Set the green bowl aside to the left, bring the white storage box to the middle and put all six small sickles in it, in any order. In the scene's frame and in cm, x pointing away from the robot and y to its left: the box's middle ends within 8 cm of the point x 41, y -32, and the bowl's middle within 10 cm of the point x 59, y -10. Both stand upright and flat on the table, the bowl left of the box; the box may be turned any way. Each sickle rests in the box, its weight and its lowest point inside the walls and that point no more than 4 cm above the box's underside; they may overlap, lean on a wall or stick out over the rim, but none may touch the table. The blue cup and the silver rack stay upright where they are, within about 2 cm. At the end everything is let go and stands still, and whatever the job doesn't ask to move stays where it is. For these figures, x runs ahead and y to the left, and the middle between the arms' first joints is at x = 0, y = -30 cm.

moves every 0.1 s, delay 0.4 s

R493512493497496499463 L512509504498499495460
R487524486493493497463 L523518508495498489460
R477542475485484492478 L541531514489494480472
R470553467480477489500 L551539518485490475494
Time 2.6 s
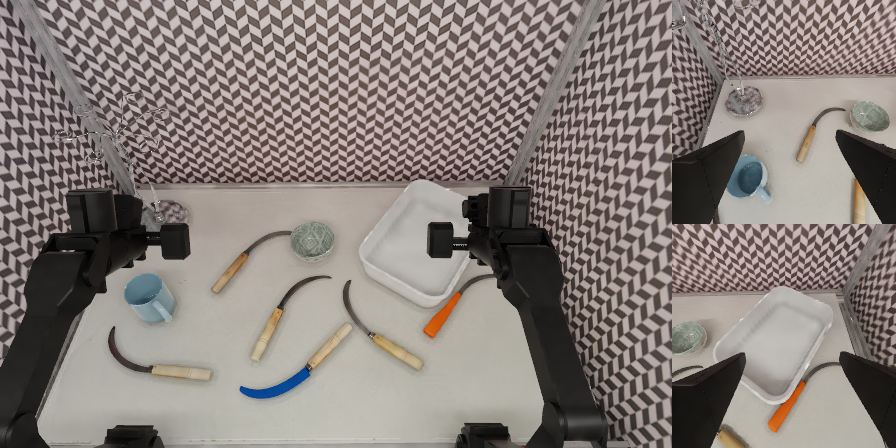C551 R563655370500566575600500499086 L412651368501563578600499499086

R467559462475470485506 L558544520480484473511
R466560461472466484500 L557544520477480474500
R467559461472464485500 L557543520475475477500
R468560460473464487500 L558544519474473480500
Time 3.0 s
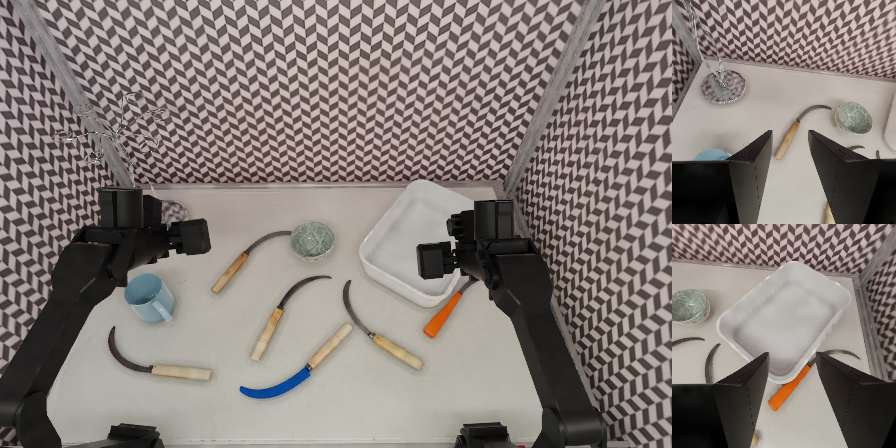C551 R557666363495576564599494515047 L424660372509570571598481506040

R471554466479470490500 L557543519476473485500
R475548470483476493500 L557543520478473488500
R483535480490486496500 L550540518482478492500
R489524488495493498500 L543536516486483495500
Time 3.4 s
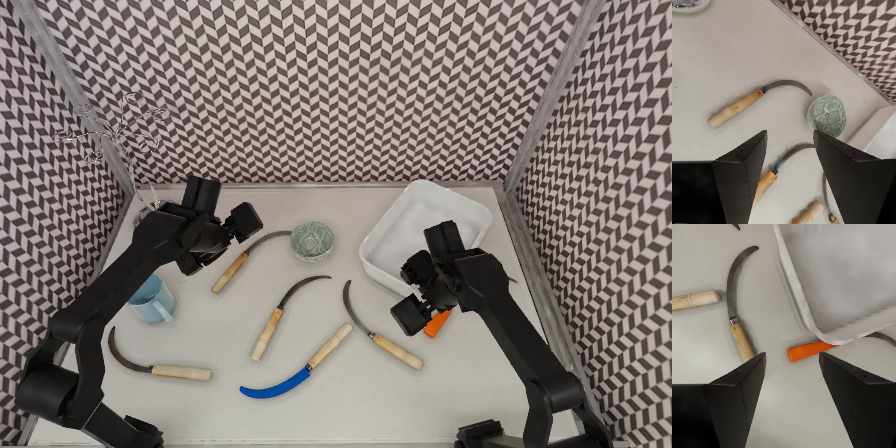C551 R544690346490596527578490562048 L447678381516585551579458544043

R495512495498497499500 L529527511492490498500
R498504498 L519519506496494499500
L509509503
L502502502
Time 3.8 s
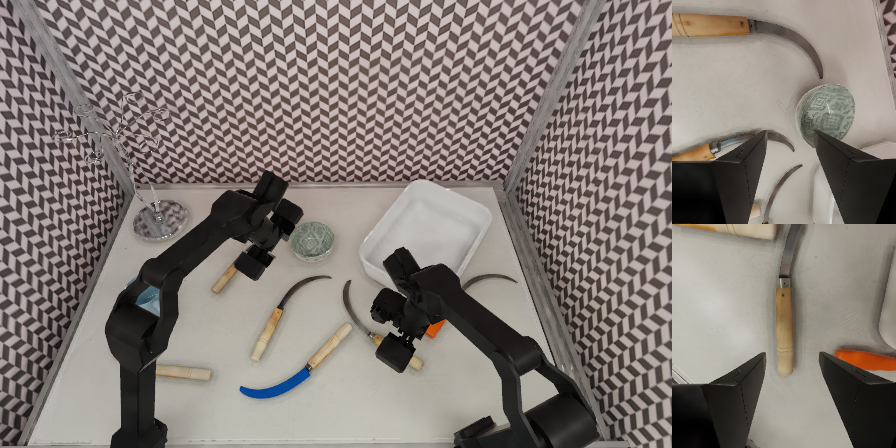C551 R536706335494600504556500583048 L468695388515594531552466578043

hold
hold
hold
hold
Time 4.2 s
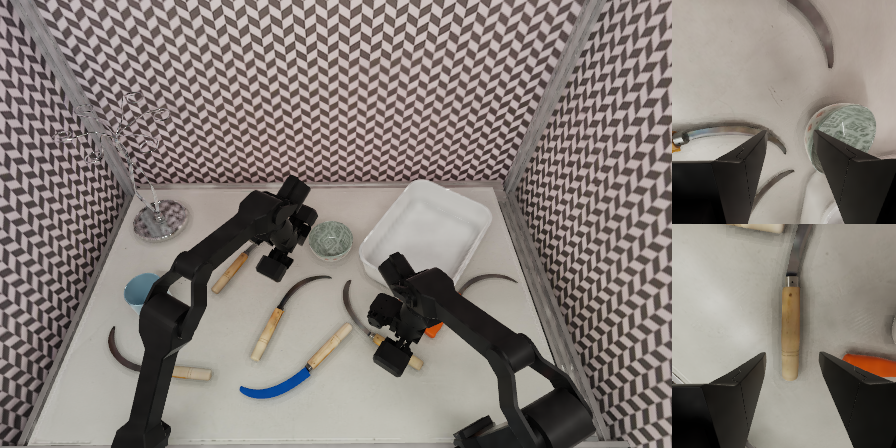C551 R535708334494600503555501583048 L474702391514595526546470584043

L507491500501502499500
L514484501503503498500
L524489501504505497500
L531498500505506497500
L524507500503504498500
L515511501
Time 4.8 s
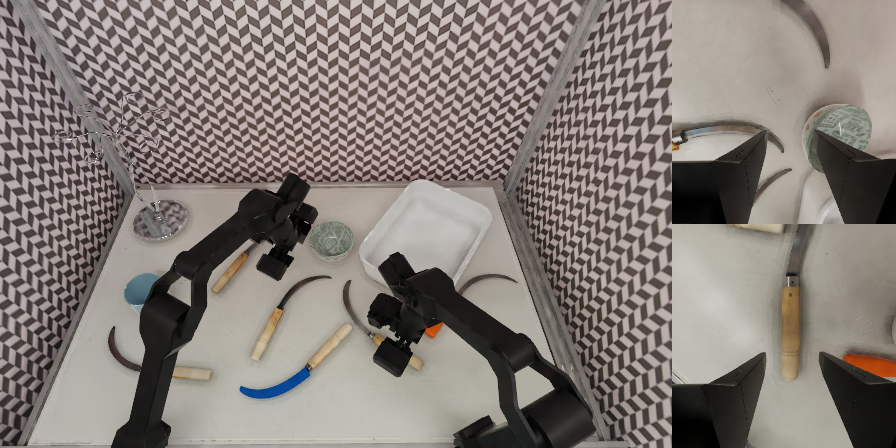C551 R535708334494600503555501583048 L476700391515595527546469583043

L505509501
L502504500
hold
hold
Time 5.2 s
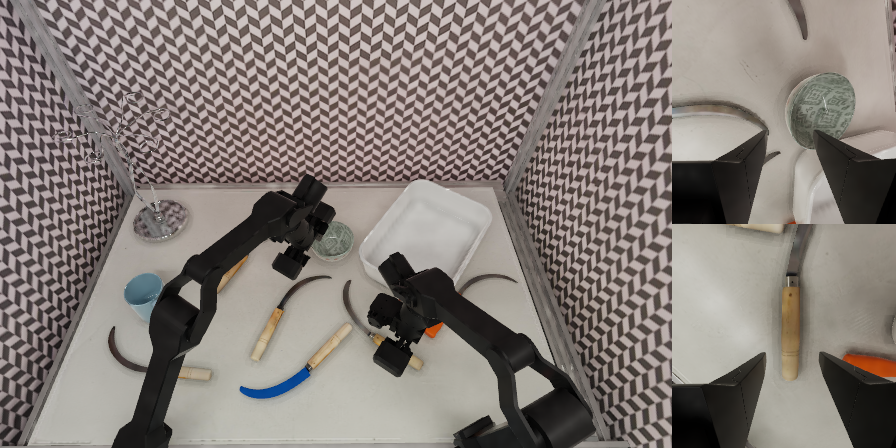C551 R535708334494600503555501583048 L486699391520593531550463578043

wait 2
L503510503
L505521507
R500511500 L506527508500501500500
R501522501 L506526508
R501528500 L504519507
